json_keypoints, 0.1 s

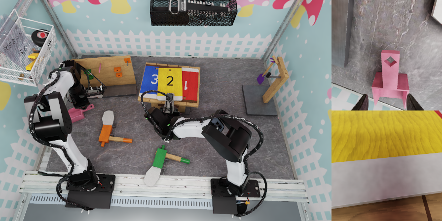R 344 -24 76, 86 -12 -50, -11 -99 4, 36. L 350 403 77, 5 14 -99, -88 -45 -11, 45. Camera -139 -19 922, 48 2 -87, 4 -100 0
{"right": {"points": [241.6, -10.0, 135.8, 347.5, 3.4, 74.4, 341.2, -51.8, 76.7]}, "left": {"points": [344.5, 385.4, 195.8, 321.0, 387.7, 73.7, 378.8, 417.4, 80.6]}}

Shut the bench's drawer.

{"right": {"points": [251.4, -4.8, 140.3, 356.9, 13.6, 79.6, 352.1, -41.2, 79.6]}, "left": {"points": [344.5, 385.4, 195.8, 320.5, 387.4, 73.6, 379.4, 417.6, 80.7]}}
